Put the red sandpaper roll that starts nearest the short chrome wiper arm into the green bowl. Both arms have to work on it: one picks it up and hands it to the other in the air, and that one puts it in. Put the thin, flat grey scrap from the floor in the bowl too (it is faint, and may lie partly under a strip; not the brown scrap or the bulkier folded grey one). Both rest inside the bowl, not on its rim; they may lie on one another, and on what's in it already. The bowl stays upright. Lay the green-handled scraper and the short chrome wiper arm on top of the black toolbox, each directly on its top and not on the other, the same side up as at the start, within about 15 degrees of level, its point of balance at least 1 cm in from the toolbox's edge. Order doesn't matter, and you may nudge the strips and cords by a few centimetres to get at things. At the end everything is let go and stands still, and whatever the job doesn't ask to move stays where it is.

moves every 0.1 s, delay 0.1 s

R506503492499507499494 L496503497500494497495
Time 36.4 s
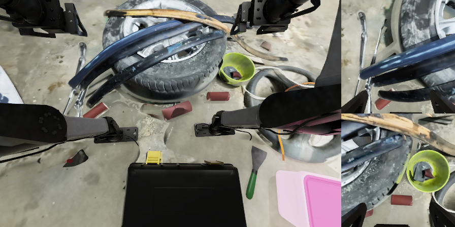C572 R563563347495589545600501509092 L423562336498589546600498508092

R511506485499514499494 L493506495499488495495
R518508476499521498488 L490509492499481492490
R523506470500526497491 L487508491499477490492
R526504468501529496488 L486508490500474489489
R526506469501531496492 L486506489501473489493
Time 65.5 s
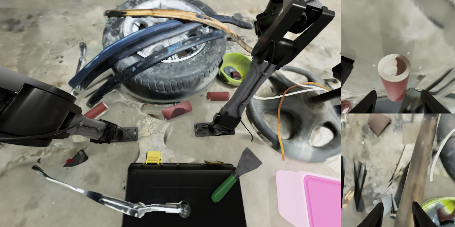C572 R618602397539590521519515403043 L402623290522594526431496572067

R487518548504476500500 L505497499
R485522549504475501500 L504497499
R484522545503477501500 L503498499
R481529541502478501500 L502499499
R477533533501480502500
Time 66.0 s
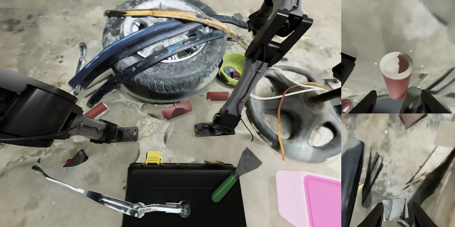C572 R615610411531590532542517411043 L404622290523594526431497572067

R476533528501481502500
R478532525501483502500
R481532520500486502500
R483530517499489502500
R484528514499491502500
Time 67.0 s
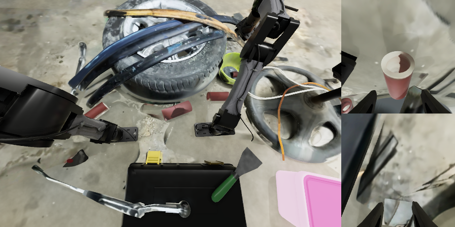C572 R608621415522592534557516419043 L404622290523594526430497572067

R486519510500493502500
R487518510500494501500
R489517509500495501500
R490514509500496501500
R491513509500496501500
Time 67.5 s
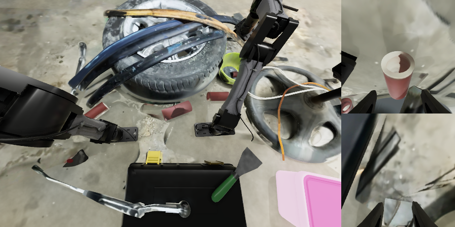C572 R607623416521592534558516420043 L404622290523594526430497572067

R491513509500496501500
R491513509500496501500
R492509508501496501500
R495504507
R498498505
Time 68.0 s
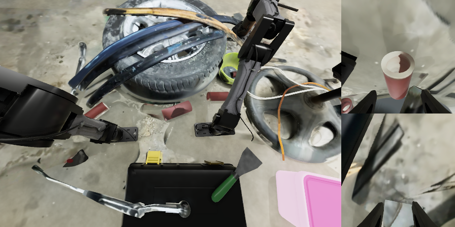C572 R605627417519592533560515422043 L404622290523594526430497572067

R500496504
R500496504
R500497504
R500497503
R501497503
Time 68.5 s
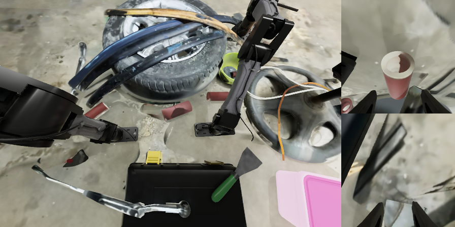C572 R605627417519592534561516423043 L404622290523594526430497572067

R501497502
R501497501
R501498501
hold
hold
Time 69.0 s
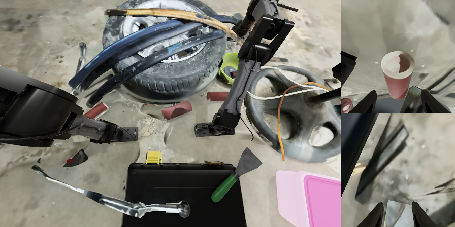C572 R605626418519592535561517423043 L404622290523594526430497572067

hold
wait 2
R501491498498496495500 L499504500
R502482497497492491500 L499509499500501500500
R500491493495493491500 L499509499
R497505487491497491500 L499509499
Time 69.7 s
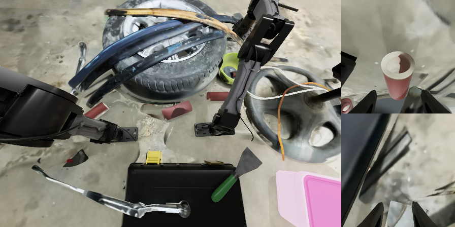C572 R605624419520591537565516426043 L404623290523594526430498572067

R493518481488502494500 L498507500
R490525477486504497500 L498507500
R487530473484506500500 L498509500
R486535468481508502500 L499511499
R488534470483507502500 L499514499
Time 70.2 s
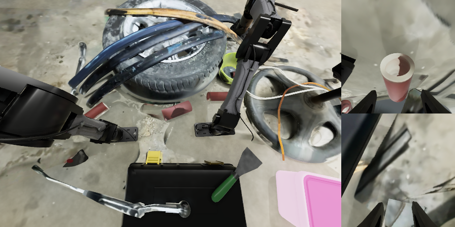C572 R602629416523593528564507424043 L404624290522594526430497572067

R493526475486506501500 L499516499
R498514481490504500500 L498518500
R502510482492504499500 L498518500
R503512483492504499500 L498517500
R504514483493504499500 L497517500
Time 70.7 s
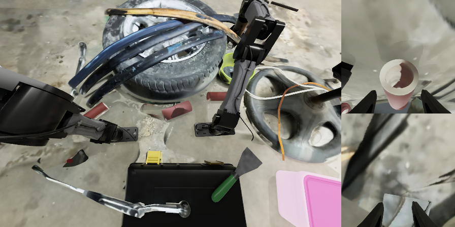C572 R600632415522594525563505423043 L404629290523594526430497572067

R504517483492504499500 L497517500
R503521484492504499500 L497518500
R504521485493504498500 L498514500
R504524485493504498500 L498510500
R504522485494503498500 L498507500
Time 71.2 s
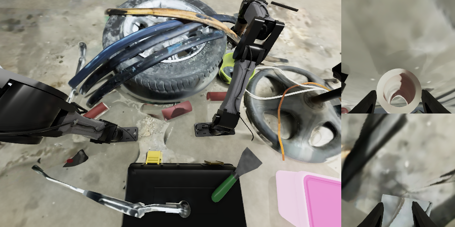C572 R599635414521595523563504423043 L404632290523594526430497572067

R504517487494503498500 L499506500
R505512487495503498488 L500506499
R505511487495503498488 L501505499
R503511488495503499493 L501503499
R502510489495503500500
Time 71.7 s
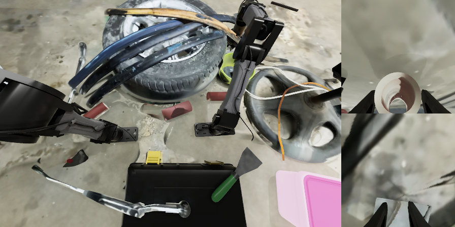C572 R600636413523595522563503422032 L404633290523594526430498572067

R502510489495503500500
R502510489495503500500
R502510489495502500491
R501510489495502500491
R500509490496501500495
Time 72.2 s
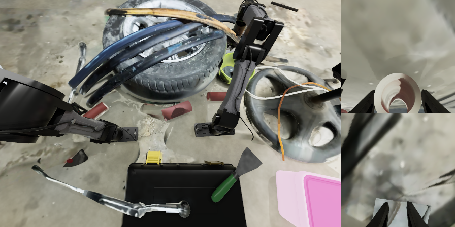C572 R600636413524595522562503421024 L404633290523594526431497572067

R500509490495501500500
R500509489495501500500
R501509489495501500500
R501509490495501500477 L500500500500500500468
R500509489495500500477 L500500500500500500468
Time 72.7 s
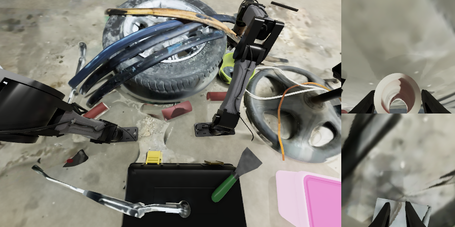C572 R600636414524594523561503421017 L404633290523594526431497572045

R501499490496499501484 L500485500500500500482
R501488492497498501484 L500473500
R507474500502495499484 L499460500
R512460509507492496490 L498450500
R513456510508492496490 L501461500
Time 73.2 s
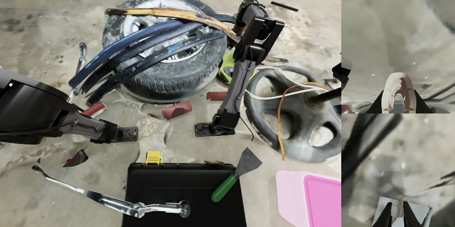C572 R601636414524594523564503423017 L402624290522594526431496573036

R513453510509493497490 L505475499
R512451511509494497490 L507486499
R508448513510494498490 L505489500
R505447514511494498490 L502489501
R503450511510494499490 L501489501
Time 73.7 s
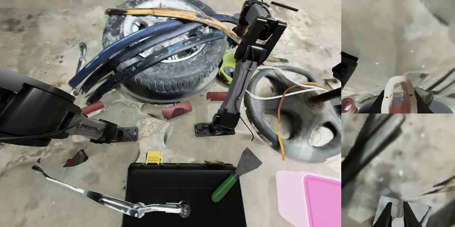C572 R604633415525593526567503425017 L404621289524594525431499573036

R503452509509494499490 L500491502
R504452509509495499490 L499494502
R504453509509496499490 L499497502
R503454508509496499490 L498498501
R502457507508497499490 L498499502
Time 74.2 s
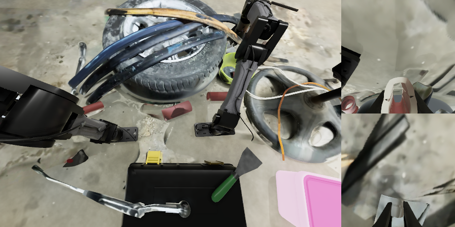C572 R604631416524593528568504427017 L404620289524594525431498573036

R502458506508497499490 L498499502
R503459506507497499490 L498500502
R503459506507497499490 L498500502
R502462505507497499490 L498500502
R501472503505498499490 L498500502
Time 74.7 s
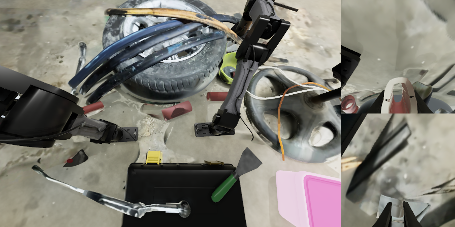C572 R605624417524591533569507428017 L404619289524594525431498573036

R500487501 L498500501
R499503500
R499512498
R499512499
R500511500
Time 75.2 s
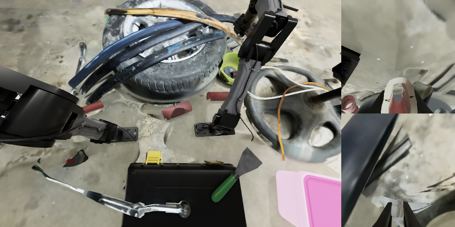C572 R605618418524590537570510430017 L404619290524594525431498573036

R500511500
R500510500
R500510500
R500510500
R500509500
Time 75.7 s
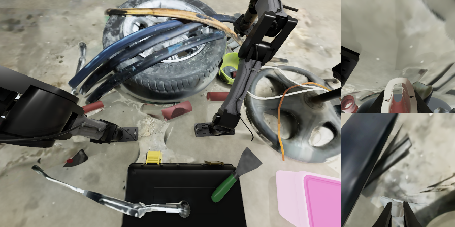C572 R605619418524590536570509430017 L404619290524594526431498573036

R500505500
hold
hold
hold
hold
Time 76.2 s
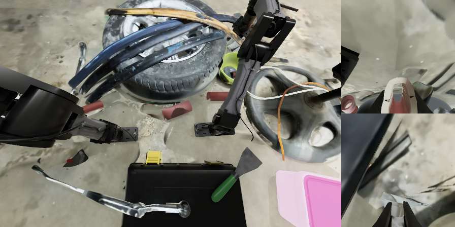C572 R605620417524591535570509430017 L404619290524594526431497573036

hold
R509485494501502500490 L501484490
R519472487501503499490 L503468480500500501500
R526452479503506498490 L501447483503501506500
R530434474505507497490 L504435491505504509500
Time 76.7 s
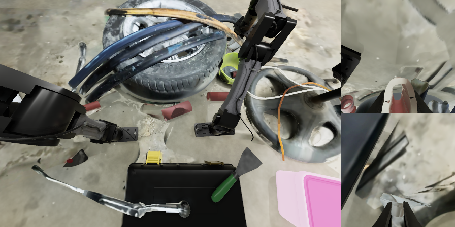C572 R610618414525591533568508427017 L399609287513595529430488570036

R522419468508510496490 L513437514508509510500
R511425477509507496490 L520461515506508502500
R505421474510509496490 L526468527508509501500
R500440468506511498490 L530476530508508498500
R497456459502514500490 L532474534509508500500
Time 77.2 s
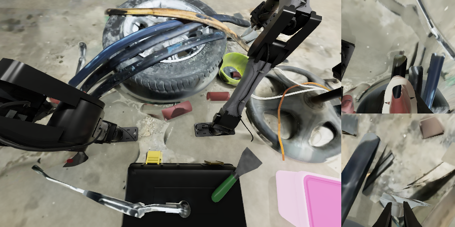C572 R614597408530587540562514423017 L401592294504592538441472576036

R495462455500515501490 L534475532508506499500
R498467463501513500490 L527483521505503497500
R497470462501514501490 L527486520505503496500
R494477457499516503490 L529487520505503496500
R491480451497518504490 L535484525506506497500
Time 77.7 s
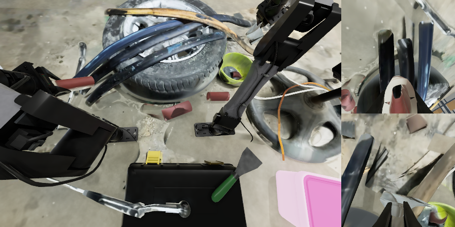C572 R611590395530589534550516415017 L414584306507588547452462579036

R493481458498515503490 L526485519505503497500
R493482458498515503490 L525486518505503497500
R491485457498516504490 L526486520506504498500
R489488453497517505490 L532484525508507499500
R491487460498515503490 L522486521507504500500
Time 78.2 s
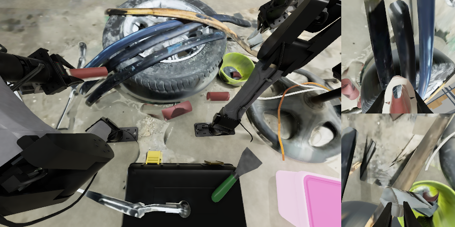C572 R607588384528592527536516408017 L426579313515585551461458582036

R490488461498515503490 L521486521508502500500
R488490460497516504490 L523487523508503500500
R486493455496517506490 L529486526509506501500
R488492461496514504490 L518489522507502501500
R486496465497514505490 L517491523507501502500
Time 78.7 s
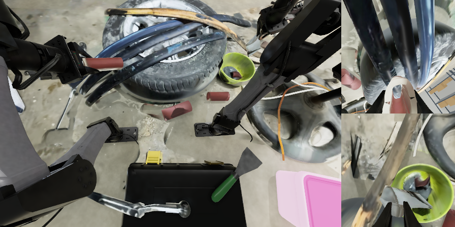C572 R603588374525595519521514403017 L440574320526579556471451582036

R483501468496514506490 L520492524508501503500
R479507467495515508490 L528491527509505503500
R481504472497512507490 L518493523508501502500
R480510478498512507490 L517496525508499502500
R479516484498512507490 L522498526509500503500
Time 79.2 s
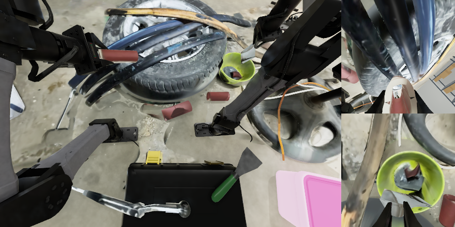C572 R599593366520597511505510401017 L452570325532574559480444581036

R477524488499512508490 L531499528509503503500
R480518494500510506490 L521500526508500503500
R487520497502508504490 L520500528509499502500
R492523501503506502490 L524502530509499502500
R494533499502505502490 L533503531510502502500
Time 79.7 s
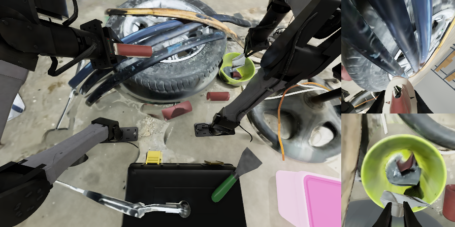C572 R594604363514599505495505400017 L465568329540568561489437577036

R495524500503504502490 L525501528509500502500
R501519502504503501490 L526500528510499502500
R507516502504502500490 L529500528511499502500
R509520499 L537500528512502502500
R509517497 L528501526510499502500
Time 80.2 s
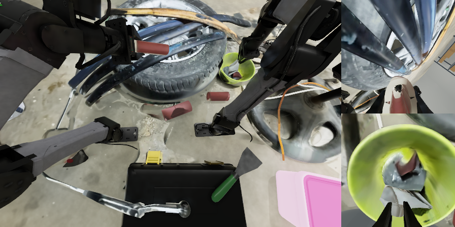C572 R595614364513599507491508401017 L482569335546564561499432573036

R511517497 L528501526511499501500
R512517497 L532500525512499501500
R514521495 L539501526513501501500
R511518494 L531503524511500501500
R508519494 L531502524511499500500
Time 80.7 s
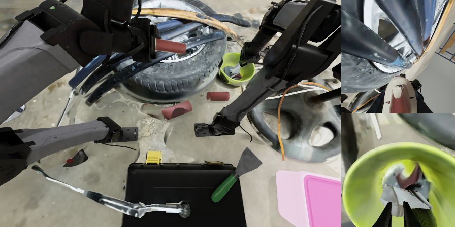C572 R601619364513599508490509401017 L494570339550560562505426568036

R507519495 L534500523512500500500
R507523494 L542500523513501500500
R504522494498499502490 L534500521512500500500
R499519495498498502525 L534495521514500500500
R495514496498498502525 L536491522515501499500
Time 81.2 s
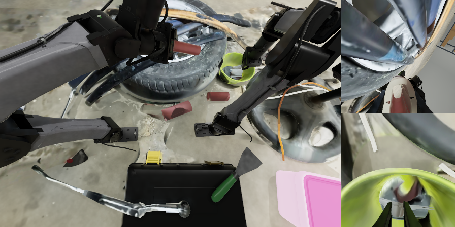C572 R605625363514599508489509401031 L509573342554556563509422562036

R495506497498498502521 L544492522516502499500
R495504497 L536490521515501499500
R495490496 L537486520516501498500
R495475497 L539483521518501498500
R496470497 L537485520516501498500
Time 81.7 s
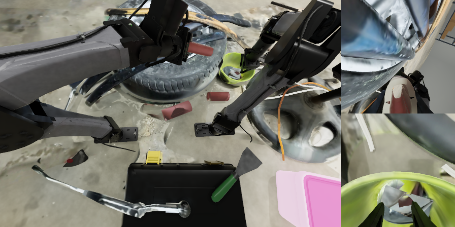C572 R605624363513599507490509401041 L522574345559551563513417555036

R492461494500499501510 L525488516513500498500
R486456489500498503510 L511487514511497498500
R482449486500498503505 L505485513510496498500
R476443486503498504515 L504487512509496499500
R470443484505497505515 L504489511508497499500
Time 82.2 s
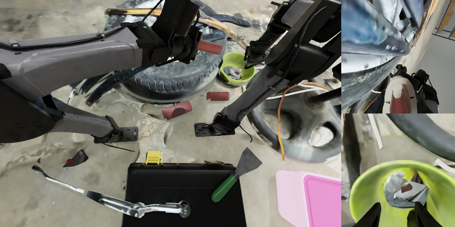C572 R604612364512599510490511401057 L527574347561548564514415550036

R465447481505497506509 L504489510508497499500
R472461484503498505500 L504491509507497499500
R470464484504499506516 L503495506505498500500
R467464484505499507515 L502498504
R461459482506499508508 L501499502
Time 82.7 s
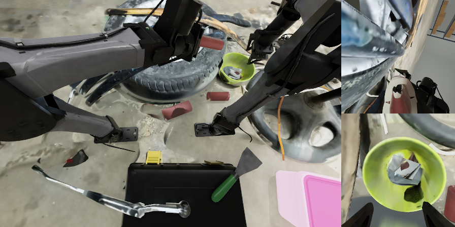C572 R595599360506599516494516401080 L528572349559543568513411545036

R468465484505499506500
R467466483506499507512
R465467483506500508512
R459464482508499509507 L500502499
R466470483506500507500 L500502499
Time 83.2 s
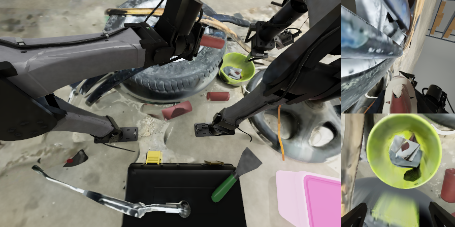C572 R584589357499597524496524403091 L528571350559542569512411544036

R465471482506500508500
R464472481506500509500
R458469480507499510500
R466475481505499508500
R465475480506499508500
